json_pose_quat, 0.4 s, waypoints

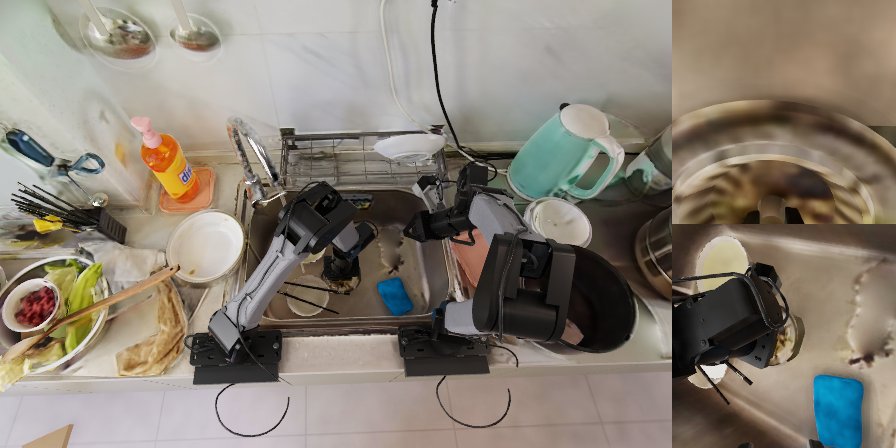R 248 -183 76, 24 51 -82, 28 -85 -45, 26. L 235 -10 -198, -3 4 -100, 0 -100 -4, 12. Camera -140 8 848, 47 -1 -88, -3 -100 -1
{"right": {"position": [0.248, -0.183, 0.076], "rotation": [0.254, -0.949, -0.108, -0.155], "gripper": 0.026}, "left": {"position": [0.235, -0.010, -0.198], "rotation": [0.020, -1.000, -0.002, 0.017], "gripper": 0.012}}

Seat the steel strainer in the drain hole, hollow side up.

{"left": {"position": [0.239, -0.018, -0.203], "rotation": [0.007, -1.000, 0.001, 0.004], "gripper": 0.023}}
